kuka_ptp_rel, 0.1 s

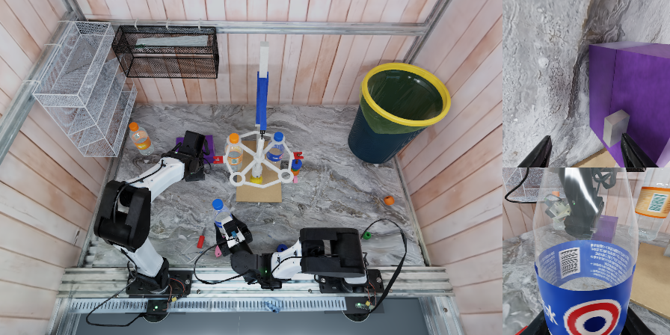R joints 88 112 40 58 58 10, 161 96 105, 87 47 -13, 48 -88 3, 51. L joints -17 98 62 -26 -10 -109, 393 212 69, 50 3 -87, 86 8 50, 60. Camera -130 20 947, 50 -1 -86, -1 -100 1

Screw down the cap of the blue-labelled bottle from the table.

R: PTP_REL {A1 -0.20, A2 0.95, A3 0.53, A4 1.33, A5 0.10, A6 -0.65}
R: GRIP(11.3)
L: PTP_REL {A1 -0.08, A2 -0.55, A3 0.09, A4 -0.65, A5 -0.06, A6 -0.08}
